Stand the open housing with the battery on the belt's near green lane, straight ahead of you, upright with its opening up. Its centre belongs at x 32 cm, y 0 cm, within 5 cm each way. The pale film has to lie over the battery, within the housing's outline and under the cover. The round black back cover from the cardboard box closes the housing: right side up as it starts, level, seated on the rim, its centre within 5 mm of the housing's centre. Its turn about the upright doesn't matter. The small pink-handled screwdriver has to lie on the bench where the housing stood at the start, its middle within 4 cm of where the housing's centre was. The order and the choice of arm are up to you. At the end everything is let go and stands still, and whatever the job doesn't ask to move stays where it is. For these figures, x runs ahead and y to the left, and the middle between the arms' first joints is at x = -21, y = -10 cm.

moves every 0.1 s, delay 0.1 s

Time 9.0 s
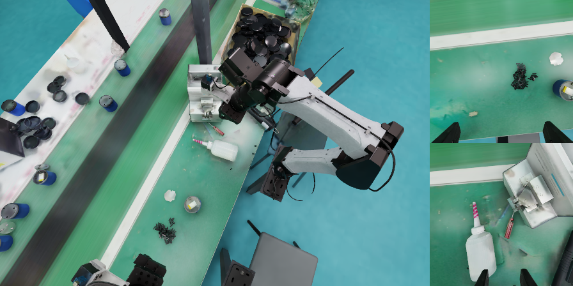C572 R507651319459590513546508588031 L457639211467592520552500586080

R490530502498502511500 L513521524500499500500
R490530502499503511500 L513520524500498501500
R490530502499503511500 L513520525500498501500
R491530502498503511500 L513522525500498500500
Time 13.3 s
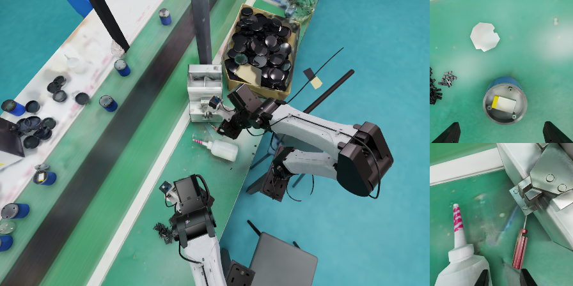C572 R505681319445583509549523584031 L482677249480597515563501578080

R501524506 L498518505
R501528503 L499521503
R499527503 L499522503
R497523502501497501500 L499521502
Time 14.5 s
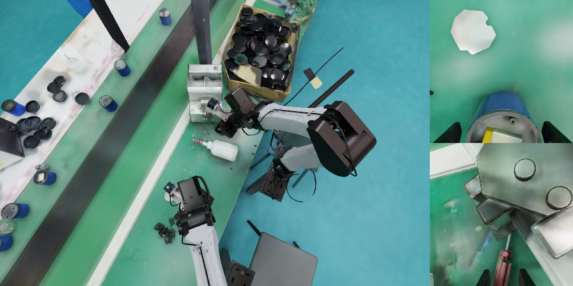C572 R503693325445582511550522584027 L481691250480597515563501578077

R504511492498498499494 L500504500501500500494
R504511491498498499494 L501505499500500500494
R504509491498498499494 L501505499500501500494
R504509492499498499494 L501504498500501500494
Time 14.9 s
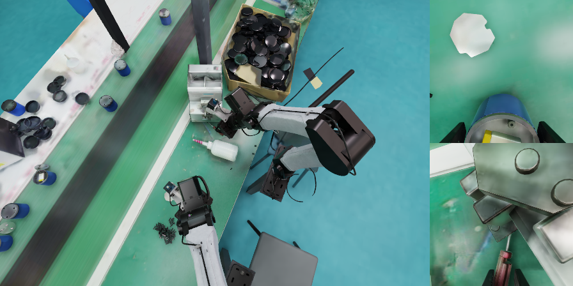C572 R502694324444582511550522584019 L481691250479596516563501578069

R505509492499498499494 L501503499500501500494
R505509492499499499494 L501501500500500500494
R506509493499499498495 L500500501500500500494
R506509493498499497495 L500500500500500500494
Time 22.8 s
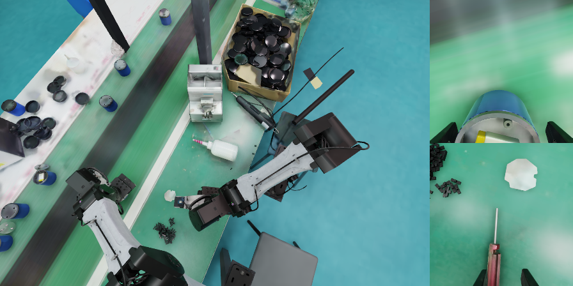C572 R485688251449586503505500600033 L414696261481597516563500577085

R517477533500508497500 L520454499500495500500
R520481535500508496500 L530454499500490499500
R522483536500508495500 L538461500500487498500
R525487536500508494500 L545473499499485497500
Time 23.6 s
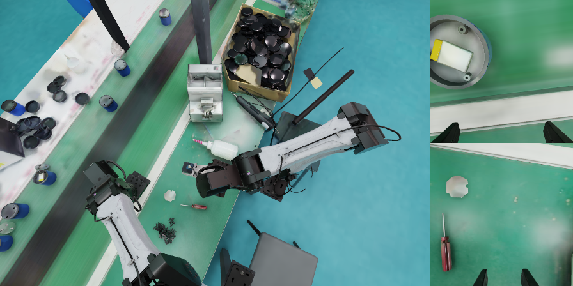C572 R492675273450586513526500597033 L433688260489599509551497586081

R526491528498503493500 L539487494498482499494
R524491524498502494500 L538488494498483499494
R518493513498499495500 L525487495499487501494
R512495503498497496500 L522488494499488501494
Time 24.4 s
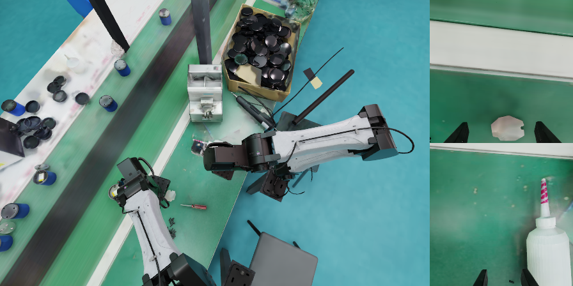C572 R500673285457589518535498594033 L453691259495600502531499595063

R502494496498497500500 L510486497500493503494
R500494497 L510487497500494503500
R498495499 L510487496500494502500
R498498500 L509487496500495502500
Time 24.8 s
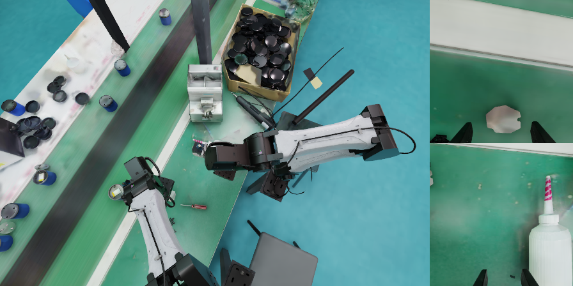C572 R500672284457589515532499595033 L457692259496600501526500597057

L509486497500495503500
L509487497500496503500
L507486497500496503500
L503486497501497503500
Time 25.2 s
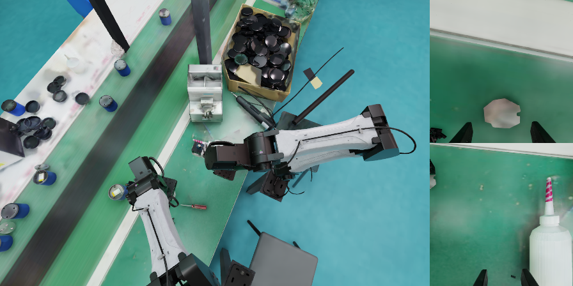C572 R500671284457589514531500595033 L459692258497600501523500597057

L501485497501497503500
L501485497501498503500
L501485497501498503500
L500485497501498503500
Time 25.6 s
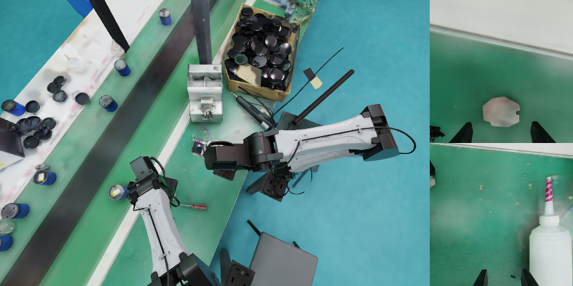C572 R500671284457589515531500595033 L459692258497600501522500598057

L500487497500499503500
L501493497
L502499496
L502501497
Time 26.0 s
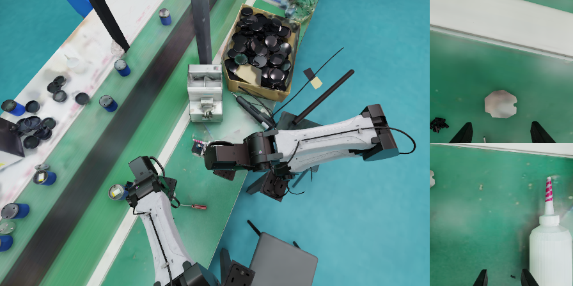C572 R500671284457589515531500595033 L459688258494600503521499598057

L501501498
hold
hold
hold
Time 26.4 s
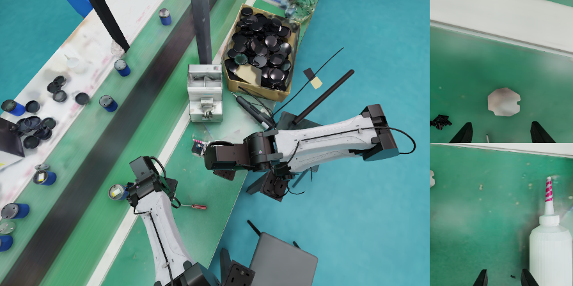C572 R500671284457589515531500595033 L460688258494600501521500598057

hold
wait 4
R505500512500503501540 L501508500
R511500524500506501540 L503515500500502500500
R517501534500509501523 L503522500
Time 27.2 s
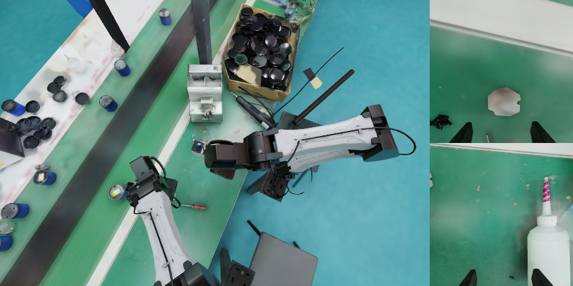C572 R500671286457589516534500594062 L460688258494600501521500598057

R521504534500508499500 L502527500
R524510532500506497500 L500525501
R525513530499505496500 L499524502
R526514529498504496500 L499521502
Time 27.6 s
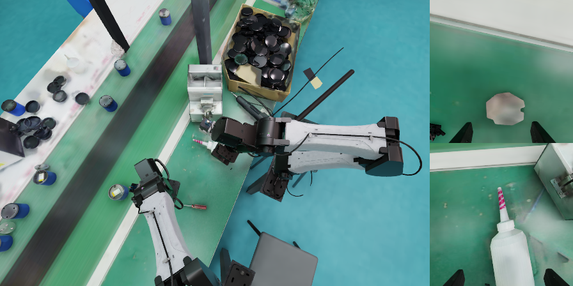C572 R504668301456587525549500587075 L461693257494600501522500598057

R525512528498504497500 L499520501
R523512527498503497500 L500516501
R521511527498503498500 L500514500
R519511527498503498500 L500512499499501499495
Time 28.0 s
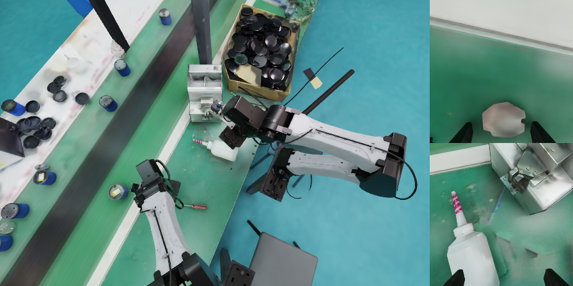C572 R512669315461587531560498580075 L461696258493600502522500598057

R517511527498503499500 L501511499499501499495
R515511528498503500500 L501511498499501499495
R513508529498503501500 L501511498499501499495
R512506530499503501500 L501509498499501499495
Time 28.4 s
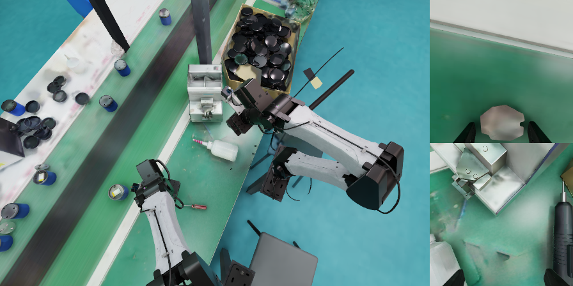C572 R520671327467588535570497572075 L460697258493600502522500598050

R510504532499503502500 L502508498499500499495
R507499535501504503500 L502508498499500498495
R505497537502505504500 L502508498499500498495
R503497538502506504500 L503508498499500498495
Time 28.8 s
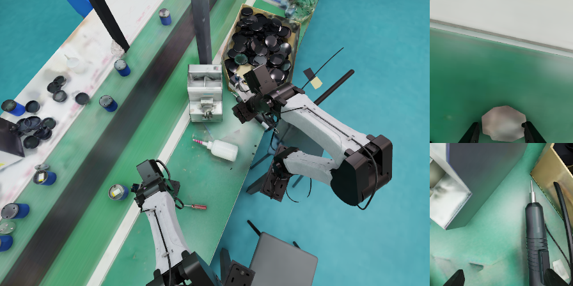C572 R527673339472589537577498564075 L460697257492600501522500598044

R503498539502506504500 L503508498499500498495
R502498541502506504500 L503508498499500498495
R500498541502506504500 L503508498499500498495
R498498542502507504500 L503500498499500498495
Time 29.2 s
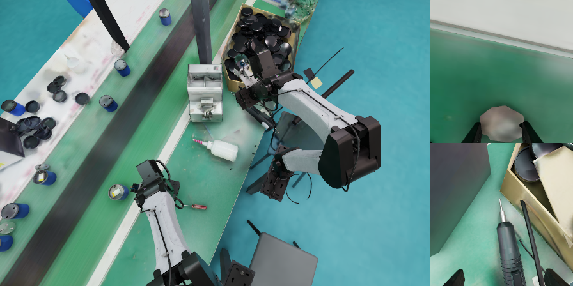C572 R530673352476588541584497555075 L460697257492600501522500598040

R496498542501507504500 L503493498499500498495
R496498542501508504500 L498484499499502498508
R497499543501510503500 L492476500500504499500
R497500542501511503500 L479471501501507499500
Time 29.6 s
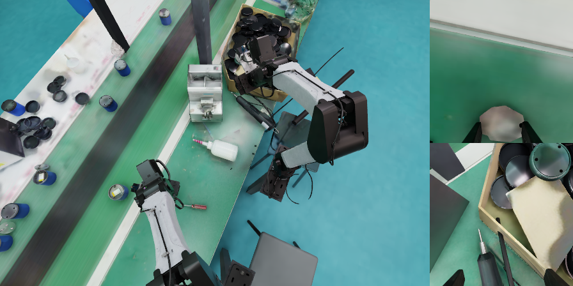C572 R530673367478587544588498548075 L460696257493600501523501597040

R498501542501512503500 L468468503502510501500
R500501542501512502500 L460470501501512501500
R501501543501513502500 L461472499500514501500
R501501543500513502500 L463474499500516501500
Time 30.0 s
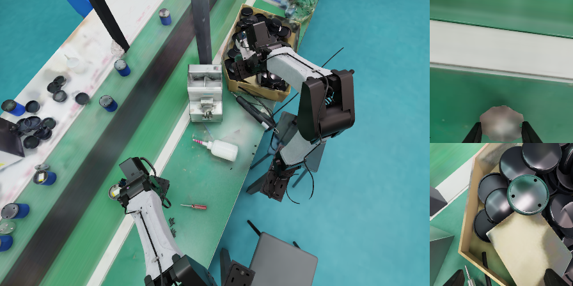C572 R529673381481586547592499538075 L450690259492600503531500595040

R501502542500513502500 L464473499500516501500
R501504538499513501500 L463475500501517501500
R502506533498512501500 L463478500501516501500
R503508519497509500500 L475482498500513500500
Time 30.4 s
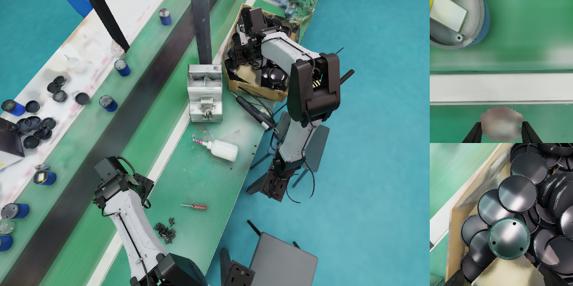C572 R529672397486584552596500527075 L437686260491599505544500590040

R504508505497506500500 L479486498500511500500
R504509495496503500500 L481487498501511500500
R502508494496502500500 L479487500502510500500
R501508494496501500500 L480487499502507501500
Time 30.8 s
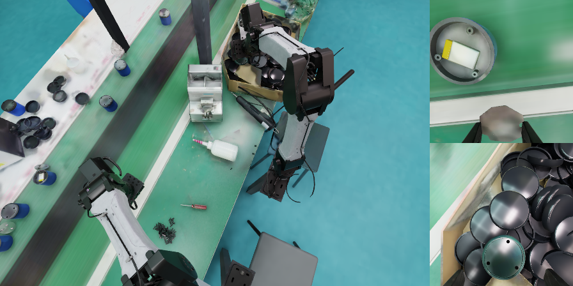C572 R529672401488584553598500522075 L430685260491600504554501584040

R501508494496501500500 L483487499502506501500
R501507495497501500500 L487487500502506501500
R500506496 L488486501502505501500
R500505497 L488486501502504501500
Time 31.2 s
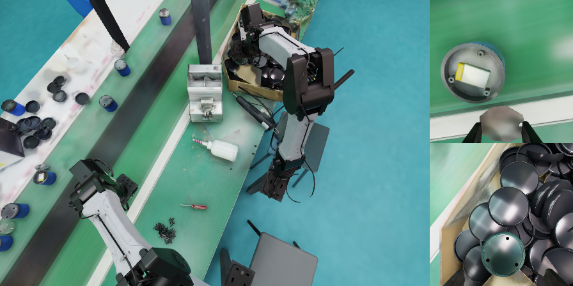C572 R530672400489585551598500521075 L425686259491599505559501580040

R500505498 L488487500502503501500
R500504498 L488487500502503501500
R500504498 L489487499502503501500
R500502499 L492486499503502501500
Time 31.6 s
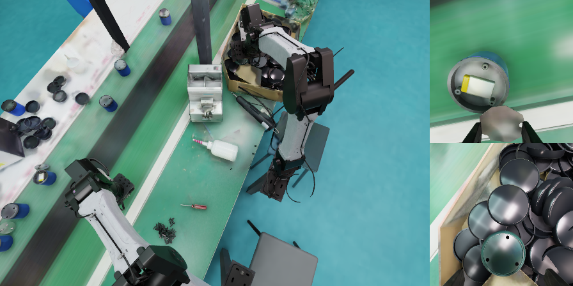C572 R530673400489585551598501520075 L422686260491599505562502578040

R500502499 L495486499
R500502499 L496486500
R500502499 L497486500
L497486500
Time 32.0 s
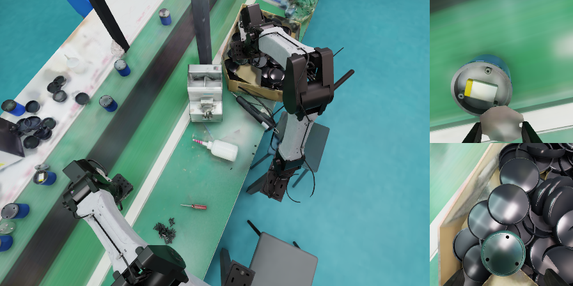C572 R530673400489586550598501520075 L421686260491599505564502577040

L497486500
L496486500
L497487501
L498490501
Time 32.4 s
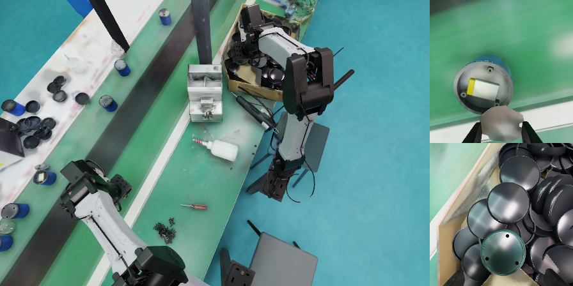C572 R530674400489586550598501520075 L421685259491599506563500577040

L500493501
L500494501
L500494501
L499494501
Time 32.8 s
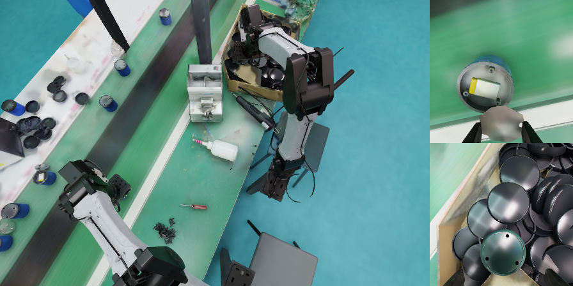C572 R530674400489586550598501520075 L421684259492599507563500577040

L499495501
L499495501
L499495501
L499495501
L500497501
hold
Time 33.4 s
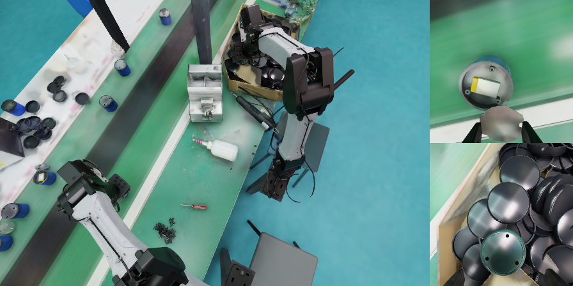C572 R530674400489586550598501520075 L421683259491599508563500577040

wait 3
R499505504 L497502500
R498510508 L494502500
R498516510 L492503501
R498519510 L491507500
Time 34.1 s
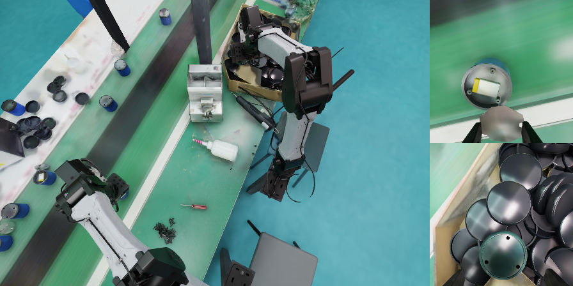C572 R530677400489586549598500520075 L419681260489599509563500577040

R498515508 L491516497497500497500
R499513506 L492523496496499495500
R499509505 L493530495495499494500
R499507505 L495531494494500493500
